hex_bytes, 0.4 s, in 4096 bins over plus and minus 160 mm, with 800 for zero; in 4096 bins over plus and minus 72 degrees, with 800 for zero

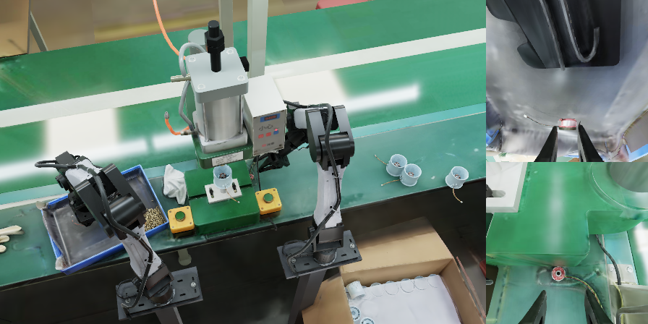R 50 1164 815, -70 70 -15, -25 -4 97, 35. L -454 1160 615, -23 97 -8, 54 6 -84, 18. Camera 1215, 0 82 58, 100 0 0

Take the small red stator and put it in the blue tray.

8088077F77FC7FF7FD9F380C8028488038067FFFFF
